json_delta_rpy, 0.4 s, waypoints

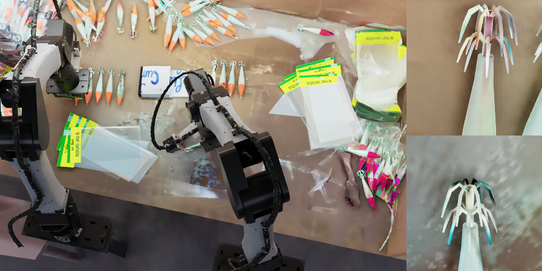R 286 -52 13, 0 0 -100, 81 58 0, 14. L 329 309 18, -1 0 -100, 20 -98 0, 21. Camera -75 -114 1168, 30 6 -95, 21 -98 0

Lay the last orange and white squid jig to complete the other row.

{"right": {"position": {"x": -1.0, "y": 1.5, "z": -0.1}, "rotation": {"roll": 0.0, "pitch": 0.0, "yaw": 0.3}, "grip": 0.09}, "left": {"position": {"x": 1.8, "y": 0.2, "z": 0.9}, "rotation": {"roll": 0.0, "pitch": 0.0, "yaw": -0.1}, "grip": 0.22}}
